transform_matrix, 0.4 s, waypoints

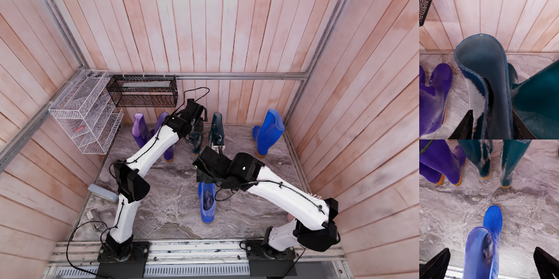R 212 -70 319, 59 16 -79, 9 -99 -13, 93. L 496 17 275, 74 -9 -67, -5 -100 8, 39. Camera -125 -46 900, 64 -1 -77, -1 -100 0
right matrix: 0.801 0.093 0.591 0.212 -0.002 -0.987 0.158 -0.070 0.599 -0.128 -0.791 0.319; gripper: 0.093
left matrix: 0.673 -0.045 0.739 0.496 0.028 -0.996 -0.086 0.017 0.739 0.079 -0.669 0.275; gripper: 0.039

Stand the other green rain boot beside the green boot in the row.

right matrix: 0.813 0.037 0.581 0.182 -0.027 -0.995 0.100 -0.061 0.582 -0.097 -0.807 0.316; gripper: 0.094
left matrix: 0.619 -0.047 0.784 0.515 0.047 -0.994 -0.097 0.009 0.784 0.097 -0.613 0.275; gripper: 0.000
